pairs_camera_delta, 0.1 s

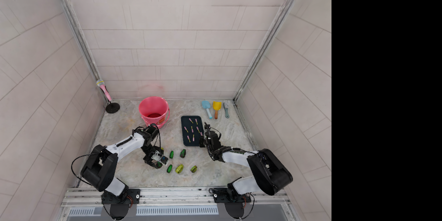R 258 186 946, -9 -19 98, -100 5 -8, 5. L -39 308 803, 46 77 45, 58 -64 51, 61. Camera 892, 0 -65 -76

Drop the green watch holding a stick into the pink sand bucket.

R: position x=-53 y=-16 z=-30 rotation rx=-0.6 ry=-19.5 rz=-12.7 grip=-5 | L: position x=+16 y=-65 z=+3 rotation rx=-1.8 ry=-10.7 rz=-15.7 grip=-11
